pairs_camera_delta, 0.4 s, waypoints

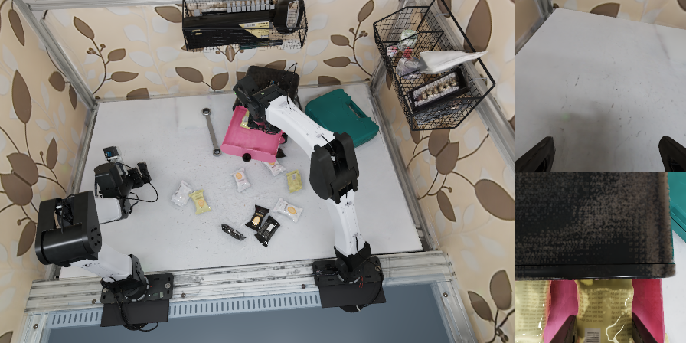R 39 -154 1016, 17 2 99, 97 19 -17, 39. L -424 -10 1050, -12 -47 87, 97 -25 0, 90. Camera 969, -1 -50 -87

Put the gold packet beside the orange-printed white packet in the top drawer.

R: position x=-4 y=-5 z=+15 rotation rx=-0.4 ry=-1.5 rz=+0.1 grip=+10 | L: position x=+0 y=+0 z=+0
